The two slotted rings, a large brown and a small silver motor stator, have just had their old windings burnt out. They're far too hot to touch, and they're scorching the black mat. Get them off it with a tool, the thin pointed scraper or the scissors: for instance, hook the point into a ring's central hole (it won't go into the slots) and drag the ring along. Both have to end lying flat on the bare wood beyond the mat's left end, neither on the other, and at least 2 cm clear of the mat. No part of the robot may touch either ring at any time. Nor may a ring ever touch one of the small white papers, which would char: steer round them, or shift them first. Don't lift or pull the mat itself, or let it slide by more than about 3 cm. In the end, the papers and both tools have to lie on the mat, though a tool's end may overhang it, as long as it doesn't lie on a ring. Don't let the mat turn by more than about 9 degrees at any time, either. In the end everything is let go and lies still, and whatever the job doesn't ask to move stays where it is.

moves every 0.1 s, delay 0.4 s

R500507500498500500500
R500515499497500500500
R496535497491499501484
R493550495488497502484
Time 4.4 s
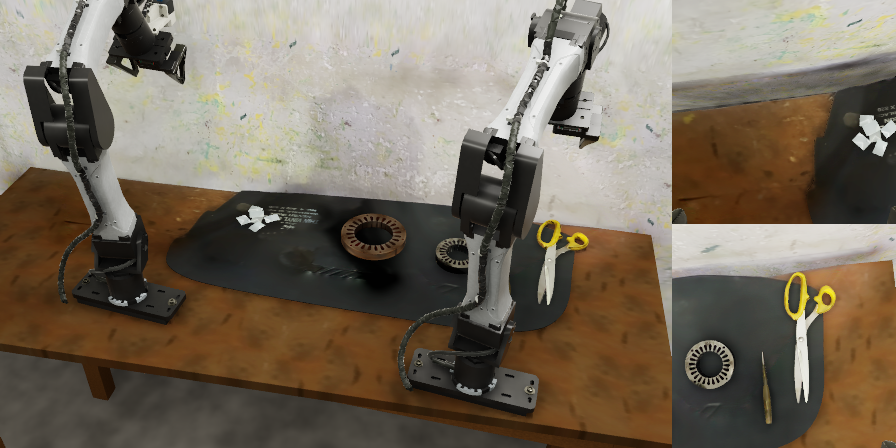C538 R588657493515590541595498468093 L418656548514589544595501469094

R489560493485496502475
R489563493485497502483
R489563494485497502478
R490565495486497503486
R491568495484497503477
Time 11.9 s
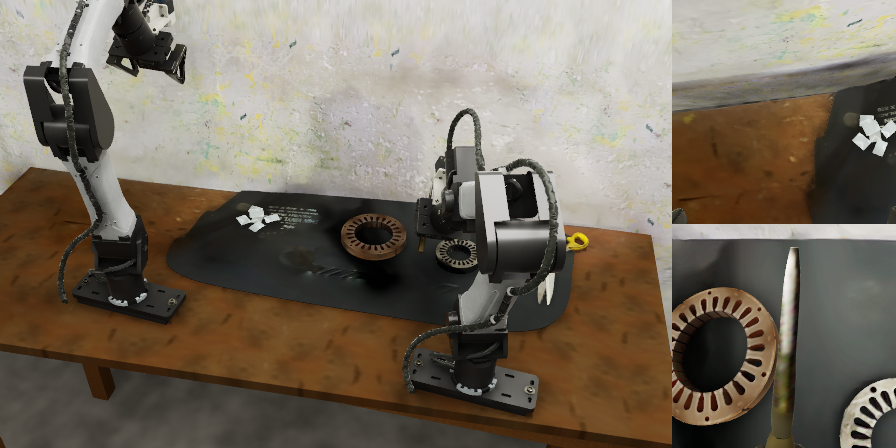C538 R539710508472567568596527513012 L418656548514589544595501469094

R477470524525498508490
R482478520518499506490
R486485515512499504490
R491482512510500504490
R494479510509500503490
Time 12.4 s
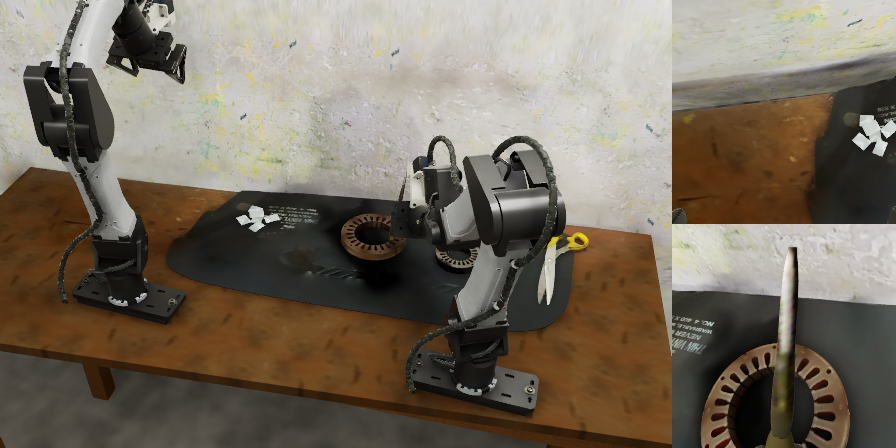C538 R528711515462548579592530525012 L418656548514589544595501469094

R495476509509500503490
R496477509509500503490
R495477508509500503490
R495477508509500503490
R496480507508500503490
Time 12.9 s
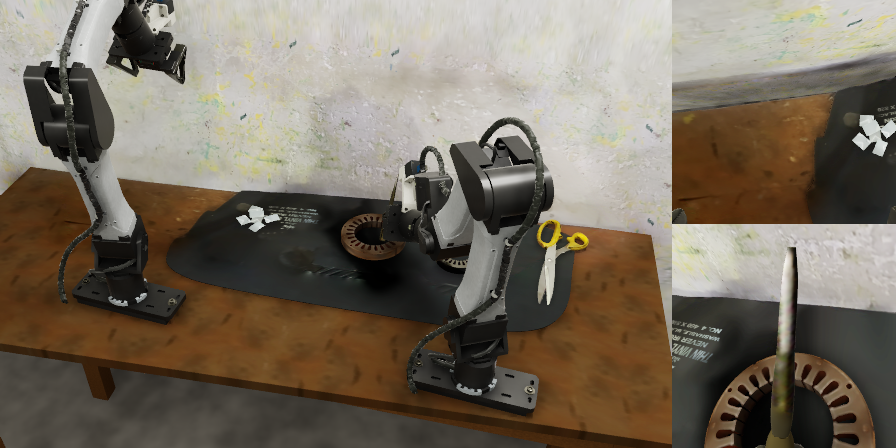C538 R526713516461546580591530527012 L418656548514589544595501469094

R498483506506500502490
R499487505504500502490
R499491504
R499495503
R499498502
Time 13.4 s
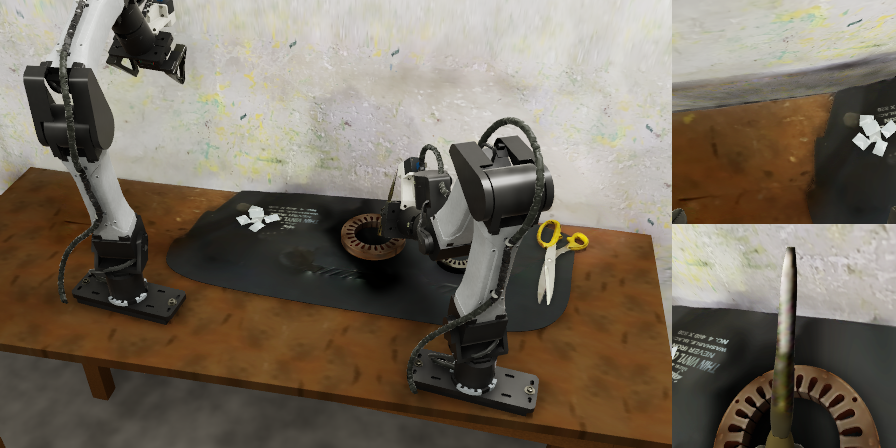C538 R525710517460541582591530529012 L418656548514589544595501469094

hold
hold
hold
hold
hold
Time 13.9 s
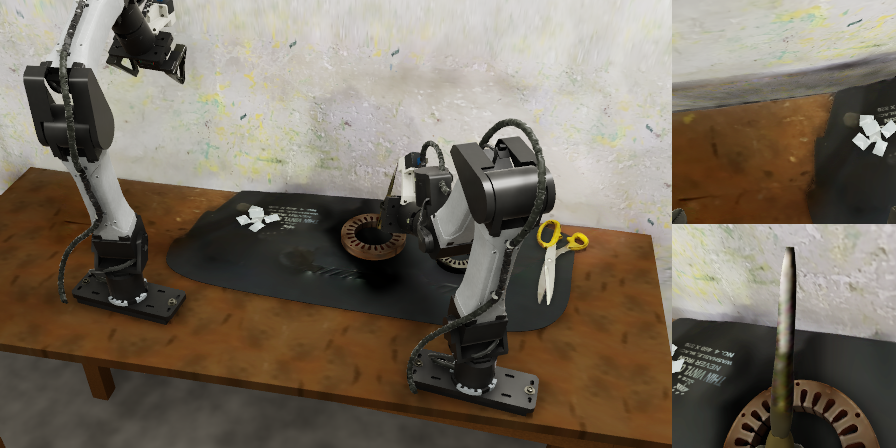C538 R524708518460539583591531529012 L418656548514589544595501469094

hold
R498499509502500499490
R494497518505501498490
R491503525505500498490
R489509525505500498490
R494519514502500499490
R498525504
R500527499501500499490
R501529496500499499490
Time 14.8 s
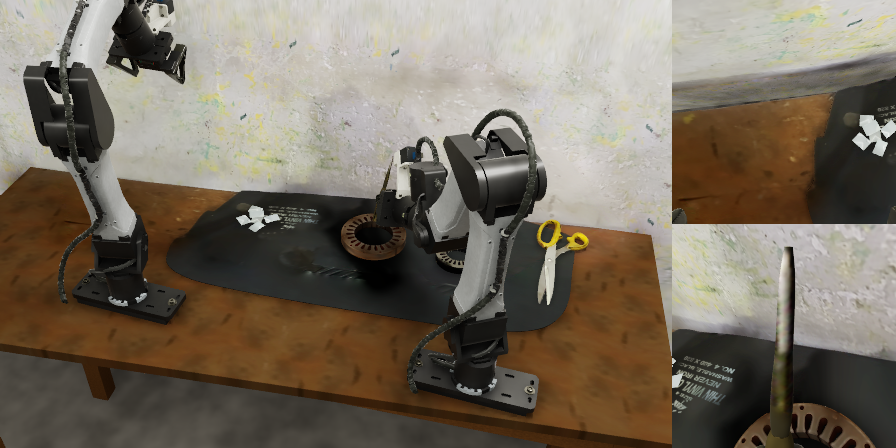C538 R522708525460537584591530530012 L418656548514589544595501469094

R503526494498502499490
R505523494497504499490
R495513490498505499490
R484507485498505499490
R472505481497504500490
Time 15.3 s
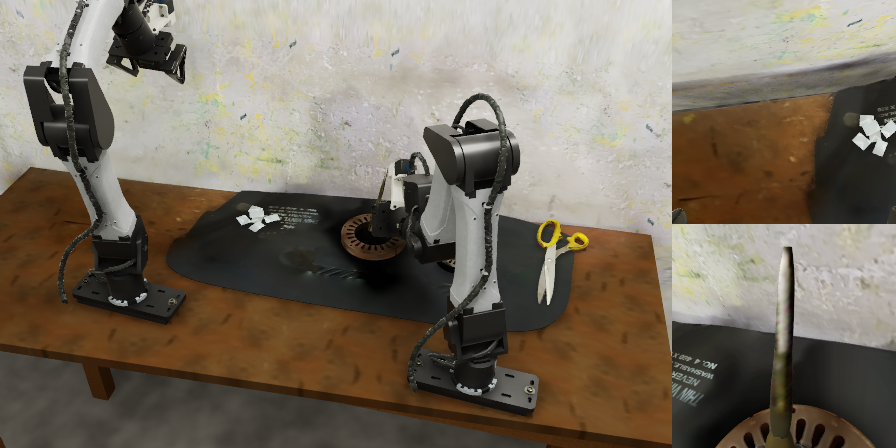C538 R521718527460537584591530530012 L418656548514589544595501469094

R469503482498504500490
R471503483498505499490
R462503478497501501490
R452503475496494503490
R442503472495488505490
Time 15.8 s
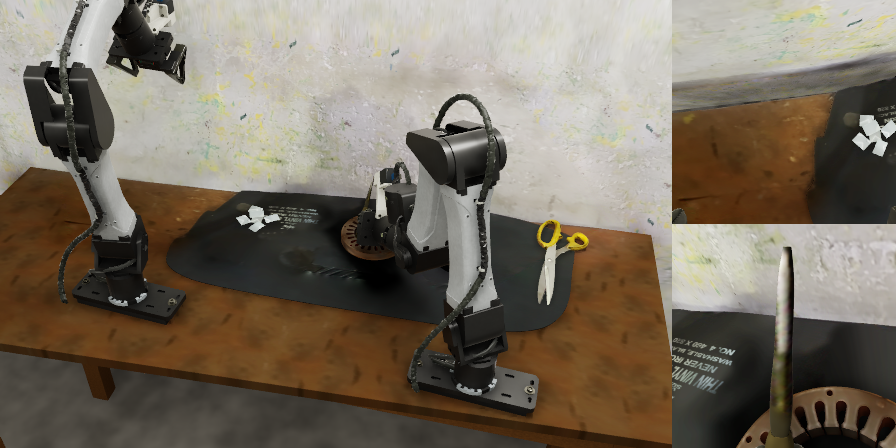C538 R514720524465538586593528525012 L418656548514589544595501469094

R447500474496482506490
R456497477498478506490
R481497487498478506490
R498496493498477506490
R515498501498483506490
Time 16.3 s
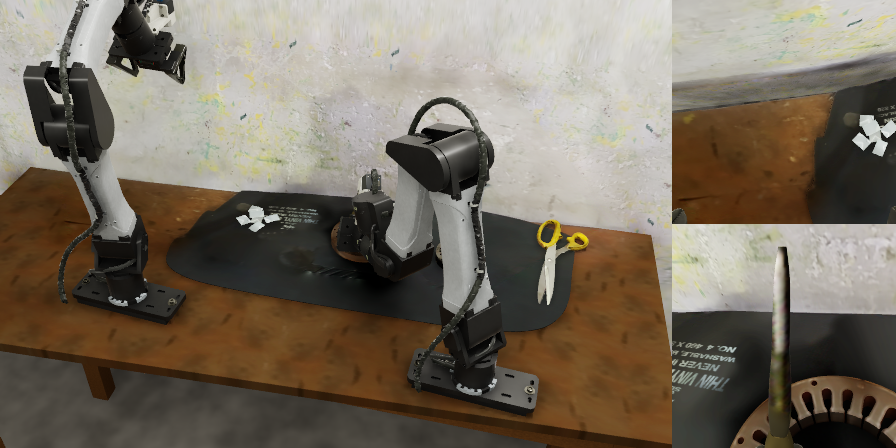C538 R506720520475538589596522518012 L418656548514589544595501469094

R531500508498493504490
R525503505499497501490
R511504498499497499490
R499504492499495498490
R497505491499496498490
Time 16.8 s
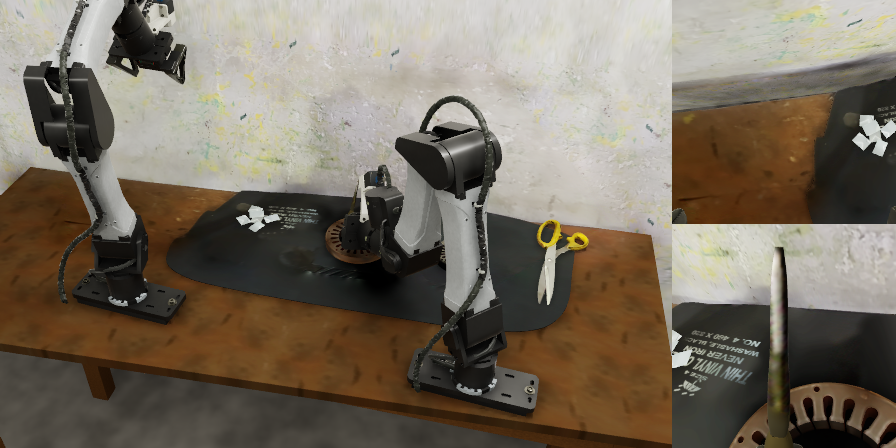C538 R511719523462538585592529528012 L418656548514589544595501469094

R499505492499497498490
R500505492499497498490
R500504493
R500502496
hold
